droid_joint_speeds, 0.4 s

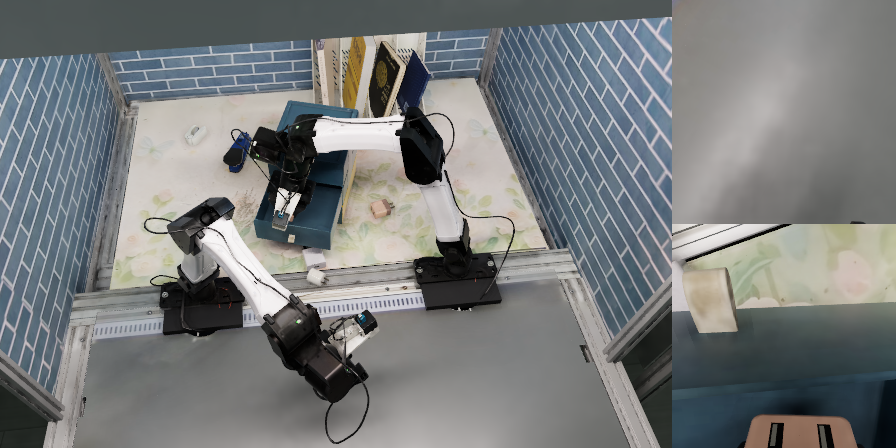R joints 69 113 99 -65 -5 -93, 135 92 138, -2 21 -98, 31 93 19, 41. L joints -143 108 85 -51 -33 -77, -267 -15 131, 17 -57 -80, -89 -44 13, 60. Camera -696 67 1150, 61 -7 -79, -11 -99 0

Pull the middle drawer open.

[-0.01, 0.00, -0.04, 0.04, 0.00, -0.01, 0.69, 0.00, -0.01, -0.02, 0.02, 0.00, 0.01, 0.36]
